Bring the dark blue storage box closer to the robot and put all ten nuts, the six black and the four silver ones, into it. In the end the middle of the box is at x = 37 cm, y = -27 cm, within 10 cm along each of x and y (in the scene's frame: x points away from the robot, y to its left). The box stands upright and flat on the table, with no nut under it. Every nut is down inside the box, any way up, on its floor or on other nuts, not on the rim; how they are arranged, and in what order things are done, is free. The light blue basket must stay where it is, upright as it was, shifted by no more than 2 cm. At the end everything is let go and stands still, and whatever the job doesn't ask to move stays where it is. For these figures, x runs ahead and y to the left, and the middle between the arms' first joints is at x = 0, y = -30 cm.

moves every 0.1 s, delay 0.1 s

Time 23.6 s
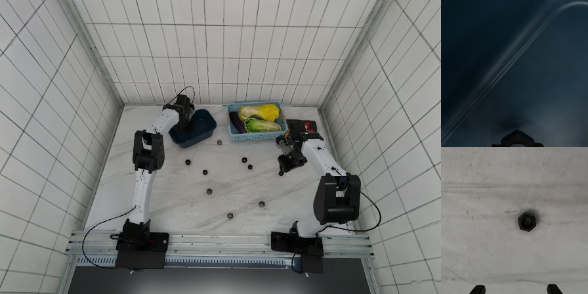C557 R573727371495599511592500539042 L460745435510595530596499470019

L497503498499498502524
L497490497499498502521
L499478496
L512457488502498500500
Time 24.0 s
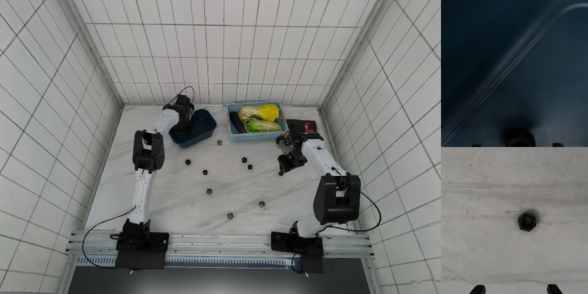C557 R573727370495599511592500539042 L460745435509595530596500471042

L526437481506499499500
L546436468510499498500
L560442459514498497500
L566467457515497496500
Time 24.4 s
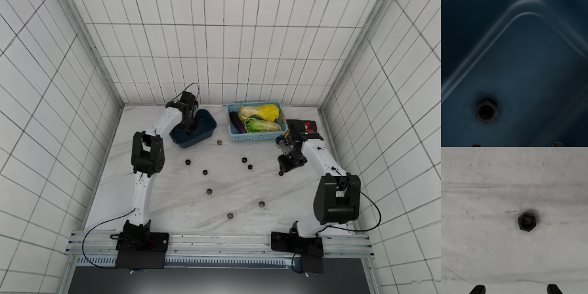C557 R573727370495599511592500539042 L469732428510593535596500471042

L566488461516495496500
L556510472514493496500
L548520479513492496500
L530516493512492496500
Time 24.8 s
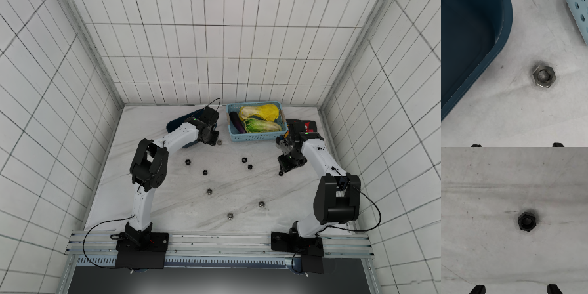C557 R573727370495599511592500539042 L492732410514589543595501468042

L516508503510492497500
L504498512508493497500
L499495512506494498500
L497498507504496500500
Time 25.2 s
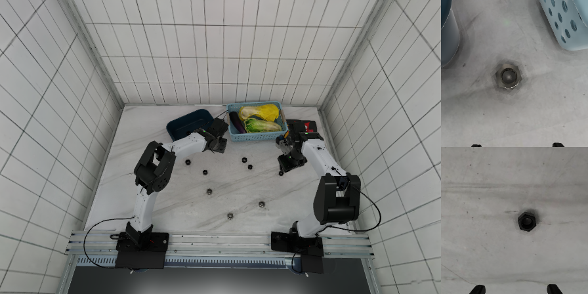C557 R573727370495599511592500539042 L499736408515585550596500471042

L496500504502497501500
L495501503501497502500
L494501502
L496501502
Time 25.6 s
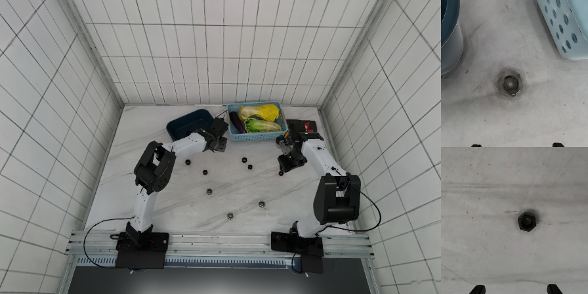C557 R573727370495599511592500539042 L499735409515584552596500473042

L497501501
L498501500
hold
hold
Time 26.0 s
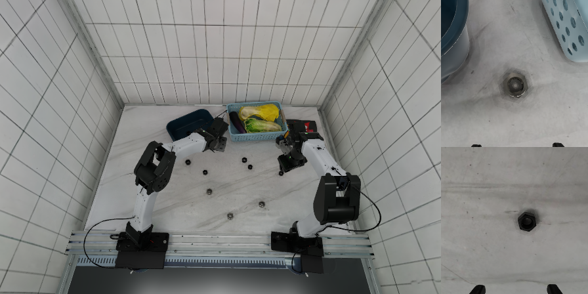C557 R573727370495599511592500539042 L499735410513584553597501475042

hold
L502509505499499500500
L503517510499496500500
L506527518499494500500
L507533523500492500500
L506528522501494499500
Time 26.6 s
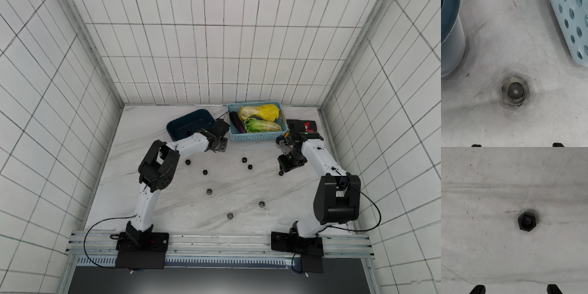C557 R573727370495599511592500539042 L500741412510585552598502478042

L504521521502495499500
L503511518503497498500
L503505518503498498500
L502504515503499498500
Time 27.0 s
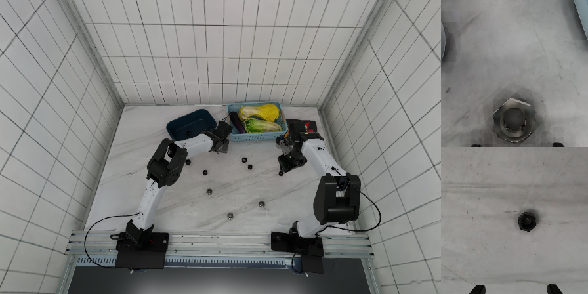C557 R573727370495599511592500539042 L501749416507585552598503482042

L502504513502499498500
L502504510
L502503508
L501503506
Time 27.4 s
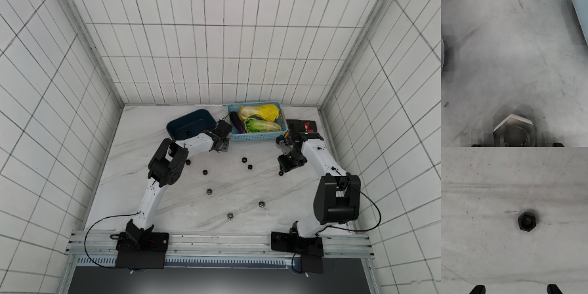C557 R573727370495599511592500539042 L501750418508585553598502482042

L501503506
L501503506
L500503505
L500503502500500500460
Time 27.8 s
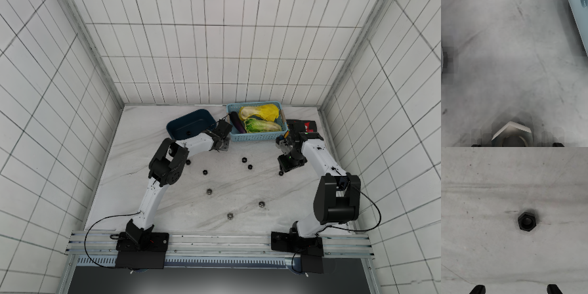C557 R573727370495599511592500539042 L501750419508584554599501483042

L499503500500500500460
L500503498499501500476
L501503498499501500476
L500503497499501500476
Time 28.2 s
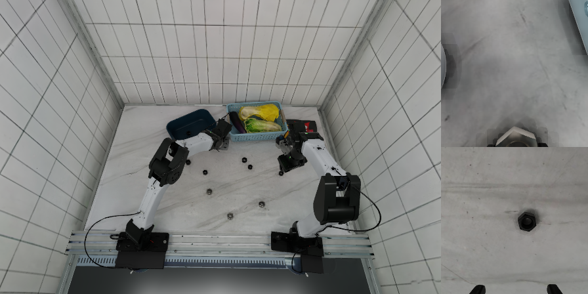C557 R573727370495599511592500539042 L501750420508583554599501483024

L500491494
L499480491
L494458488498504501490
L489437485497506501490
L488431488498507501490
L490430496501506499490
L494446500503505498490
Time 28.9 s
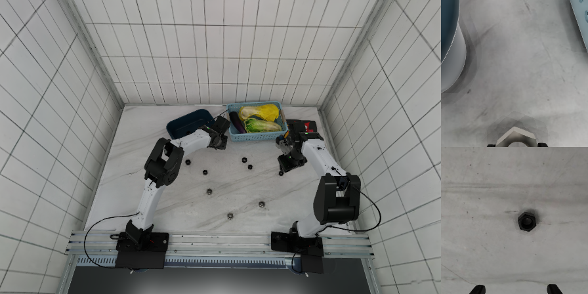C557 R573727370495599511592500539042 L498742417508587549598502480024

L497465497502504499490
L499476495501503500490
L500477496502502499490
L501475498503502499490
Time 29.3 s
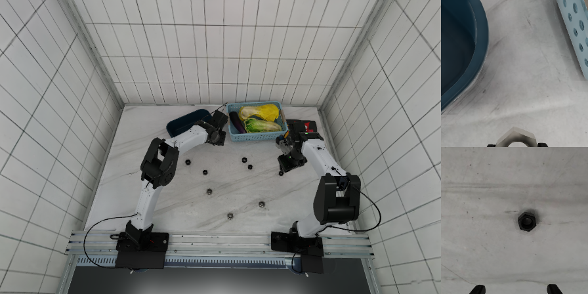C557 R573727370495599511592500539042 L497737417509587548597502478024

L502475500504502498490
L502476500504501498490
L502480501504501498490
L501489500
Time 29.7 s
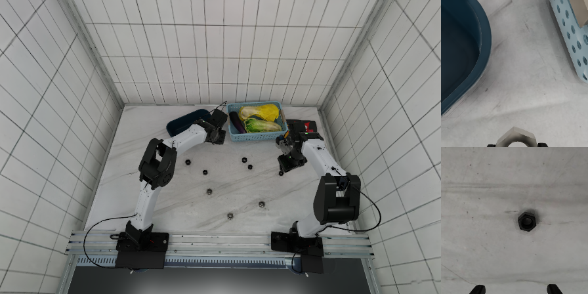C557 R573727370495599511592500539042 L497732416511586550597501477024

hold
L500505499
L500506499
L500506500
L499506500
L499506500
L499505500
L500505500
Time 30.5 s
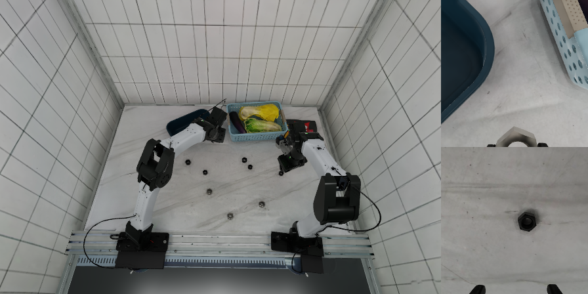C557 R573727370495599511592500539042 L497729416512585552597501476024

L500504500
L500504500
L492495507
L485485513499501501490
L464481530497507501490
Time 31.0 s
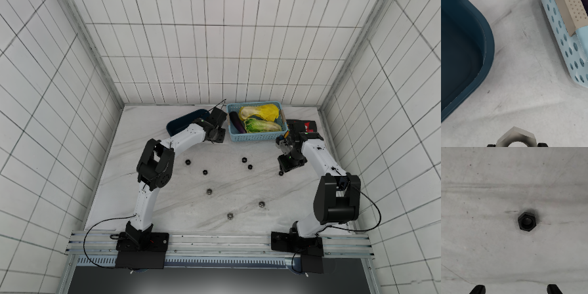C557 R573727370495599511592500539042 L497729417512585551597501476024

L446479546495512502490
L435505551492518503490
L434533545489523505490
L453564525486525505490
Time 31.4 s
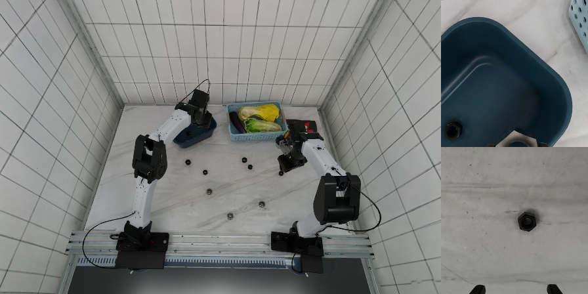C557 R573727370495599511592500539042 L478722435514584552595502470024

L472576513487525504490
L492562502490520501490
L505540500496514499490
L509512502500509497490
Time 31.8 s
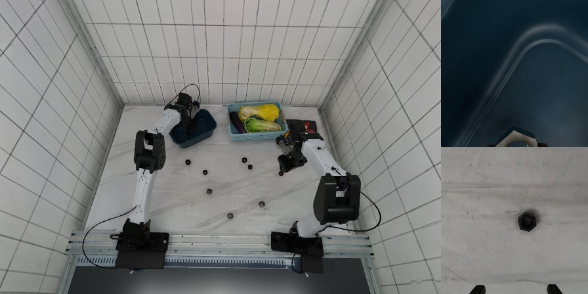C557 R573727370495599511592500539042 L465745440517592536589502454024

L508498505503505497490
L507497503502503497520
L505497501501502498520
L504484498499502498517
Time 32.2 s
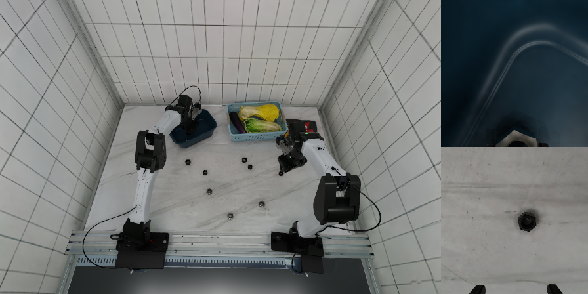C557 R573727370495599511592500539042 L466746441519591537587502450034

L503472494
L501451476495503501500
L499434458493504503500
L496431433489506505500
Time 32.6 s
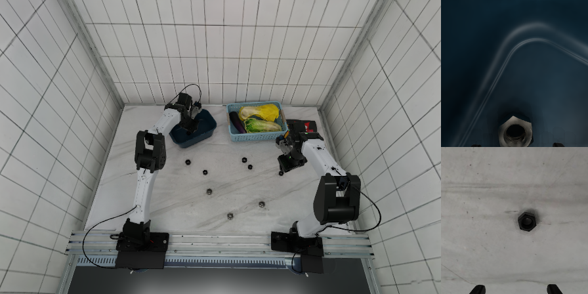C557 R573727370495599511592500539042 L466742438518592534586502449043

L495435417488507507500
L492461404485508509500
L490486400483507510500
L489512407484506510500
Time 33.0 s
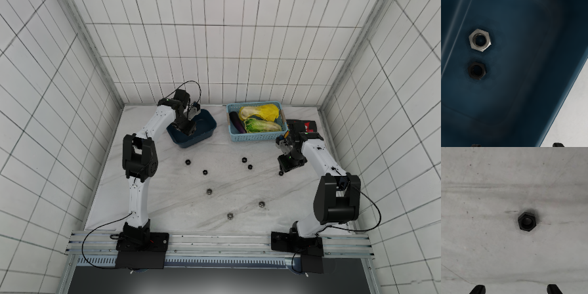C557 R573727370495599511592500539042 L464724415515596524582502443043

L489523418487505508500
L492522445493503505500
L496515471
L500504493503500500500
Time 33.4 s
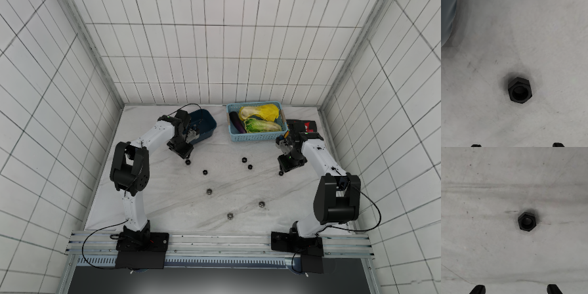C557 R573727370495599511592500539042 L461733389507600507579499439043

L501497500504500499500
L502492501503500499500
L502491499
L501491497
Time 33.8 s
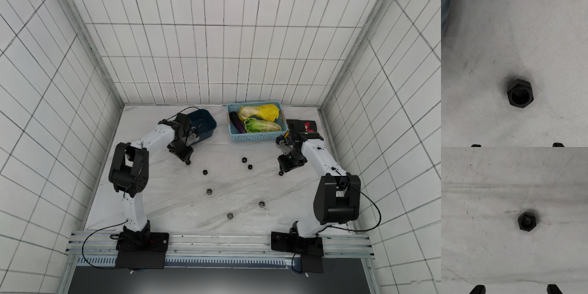C557 R573727370495599511592500539042 L460735389507599509579501438043

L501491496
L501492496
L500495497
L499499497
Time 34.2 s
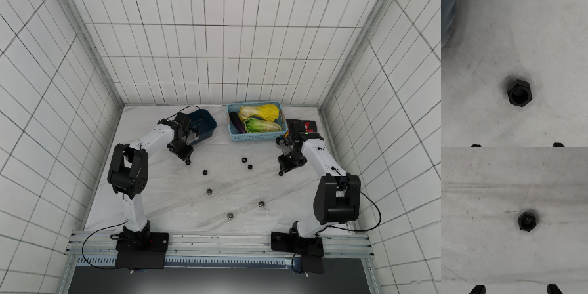C557 R573727370495599511592500539042 L461733389507599512579501438043

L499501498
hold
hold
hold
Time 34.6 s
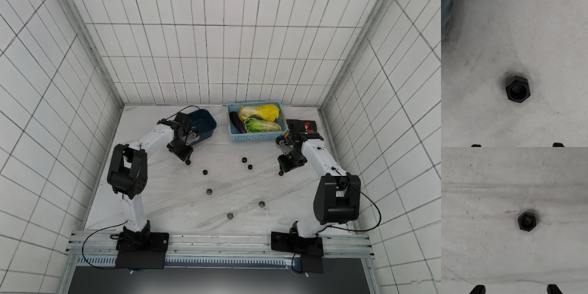C557 R573727370495599511592500539042 L461733388507599511578501438043

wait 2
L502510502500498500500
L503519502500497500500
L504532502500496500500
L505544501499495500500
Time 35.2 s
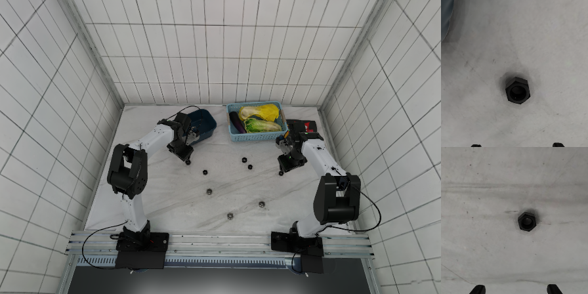C557 R573727370495599511592500539042 L461734388507599511579501439043

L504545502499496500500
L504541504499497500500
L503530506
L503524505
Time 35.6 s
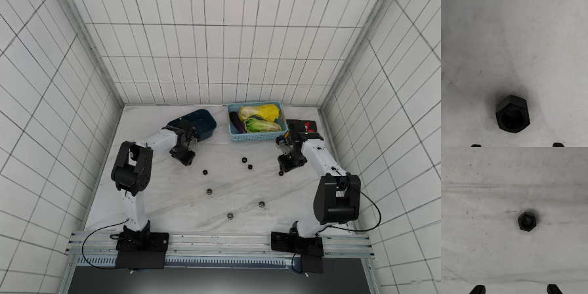C557 R573727370495599511592500539042 L462744388507599510581500441043

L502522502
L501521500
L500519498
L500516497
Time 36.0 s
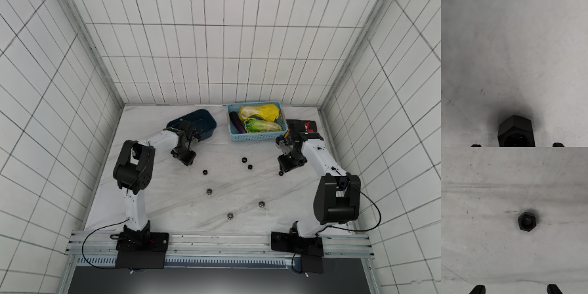C557 R573727370495599511592500539042 L463747390508599512581501442043

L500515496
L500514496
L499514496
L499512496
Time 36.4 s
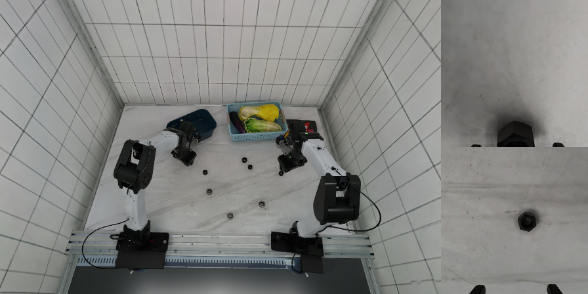C557 R573727370495599511592500539042 L463748390508599512581501442043

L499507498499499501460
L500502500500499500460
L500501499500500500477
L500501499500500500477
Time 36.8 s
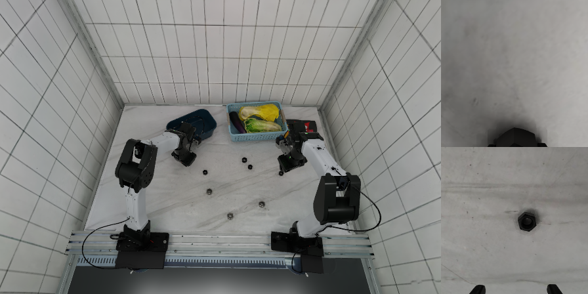C557 R573727370495599511592500539042 L463750390507599511582501442023

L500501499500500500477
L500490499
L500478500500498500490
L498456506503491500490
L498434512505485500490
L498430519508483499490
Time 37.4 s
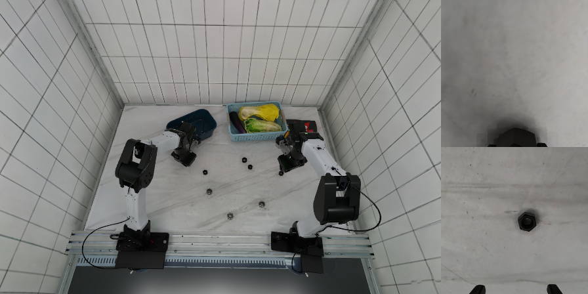C557 R573727370495599511592500539042 L462748389506599509584500446023

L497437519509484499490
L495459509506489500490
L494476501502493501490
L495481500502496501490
